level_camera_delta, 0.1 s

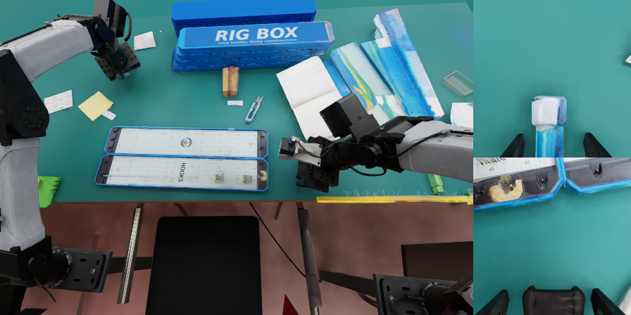R 141 553 202, -43 90 9, 22 0 98, 75. L -389 553 554, -29 87 41, 82 0 57, 54. Camera 568, -4 92 40, 100 5 0

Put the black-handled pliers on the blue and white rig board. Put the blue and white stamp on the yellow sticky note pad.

R506507497499501497499 L501505498498501499499
